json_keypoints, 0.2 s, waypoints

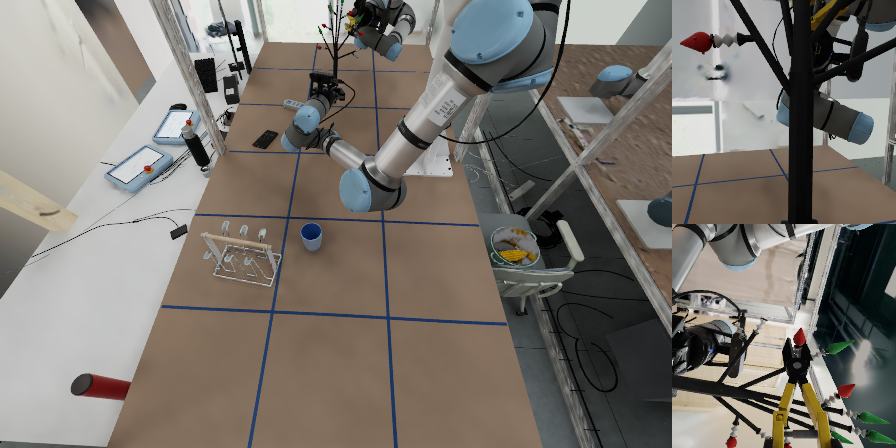R 366 -118 540, 39 91 16, -20 -9 98, 41. L 421 18 368, -26 -95 -17, -96 26 0, 16. Camera 373 1108 1006, 2 -57 -82, -100 -4 0
{"right": {"points": [318.8, -226.4, 520.9, 371.9, -115.1, 510.3, 360.0, -120.5, 570.0]}, "left": {"points": [451.9, 132.1, 389.0, 403.4, 22.8, 368.5, 437.7, 13.4, 368.4]}}

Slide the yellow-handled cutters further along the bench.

{"right": {"points": [317.2, -227.7, 520.8, 366.3, -118.0, 529.9, 361.6, -119.7, 550.4]}, "left": {"points": [451.7, 132.0, 389.0, 410.7, 20.7, 368.5, 430.0, 15.4, 368.4]}}
